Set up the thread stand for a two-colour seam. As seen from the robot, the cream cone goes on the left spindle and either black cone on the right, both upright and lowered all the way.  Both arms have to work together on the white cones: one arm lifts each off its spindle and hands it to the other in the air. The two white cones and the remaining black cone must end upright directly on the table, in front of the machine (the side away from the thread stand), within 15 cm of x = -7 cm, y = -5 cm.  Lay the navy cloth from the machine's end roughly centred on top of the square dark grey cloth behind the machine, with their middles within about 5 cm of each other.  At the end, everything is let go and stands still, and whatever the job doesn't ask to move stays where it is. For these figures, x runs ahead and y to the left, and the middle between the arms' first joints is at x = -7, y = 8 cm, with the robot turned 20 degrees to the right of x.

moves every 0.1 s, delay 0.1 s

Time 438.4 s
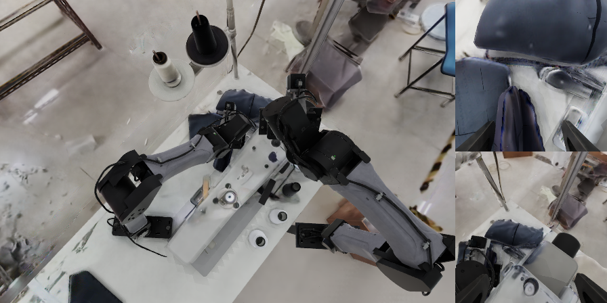C575 R535649316500567574600500499091 L499714323511587547599496485074

L485512489497497506500
L486510490497498506500
L490507493498498504500
L495503497
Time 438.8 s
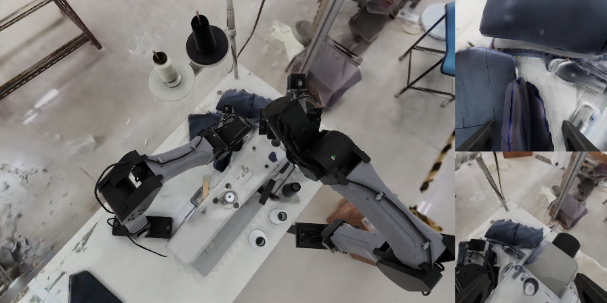C575 R535649316500567574600500499091 L496717321507589546599499487074

L498501499
hold
hold
hold
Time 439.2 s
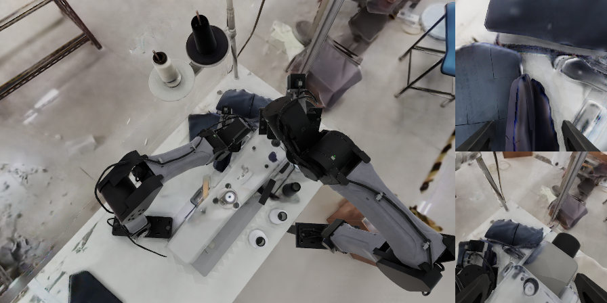C575 R535649316500567574600500499091 L495717320505589545599501488074

hold
L496496501
L492492501
L492493501500501500488
L494496501499501500488
L496500501499501501494
L496503501
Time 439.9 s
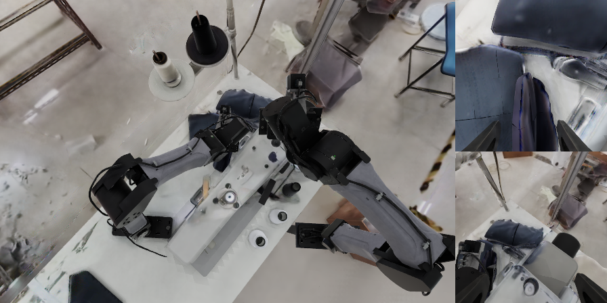C575 R535649316500567574600500499091 L494714320506588546599500488063

L497503502
L497502502
L498502502499501501463
L498502501499501501463
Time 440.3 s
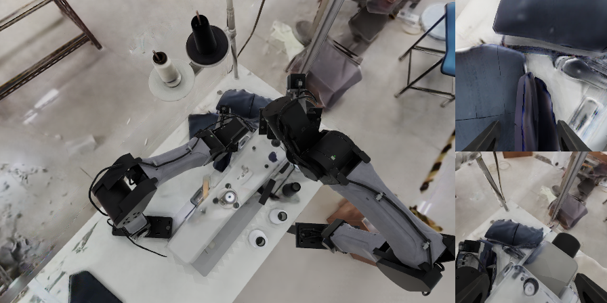C575 R535649316500567574600500499091 L493714320505589546599500488054

L500502500499502500481
L501502500
L501502500
L502502499
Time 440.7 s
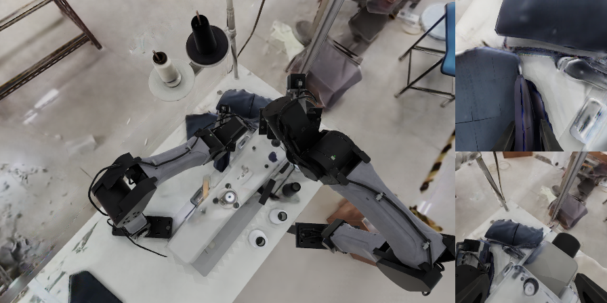C575 R535649316500567574600500499091 L493714320505589546599501487026

L502502499
L502502499
L501496499
L500490500
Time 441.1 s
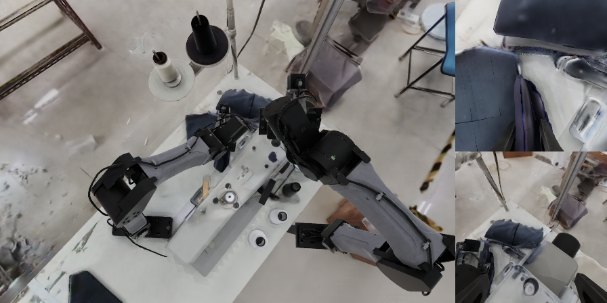C575 R535649316500567574600500499091 L493715320505589545599501487026

L499477500
L499464501
L500452503
L501448504
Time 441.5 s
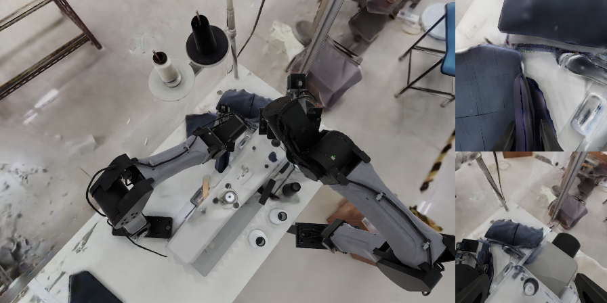C575 R535649316500567574600500499091 L492709320504590544599502487026

L500457502
L499468500
L498481499
L499486499
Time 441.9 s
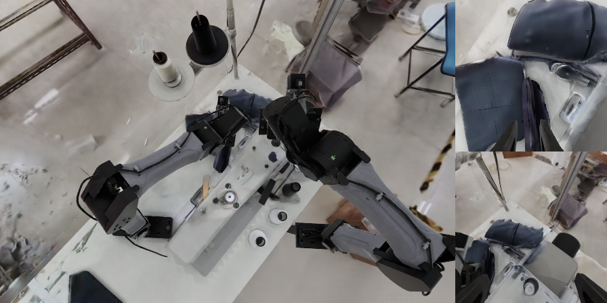C575 R535649316500567574600500499091 L492701320505590544599501487026

L501487501
L503486502
L504486503502499498500
L504486504503499498500
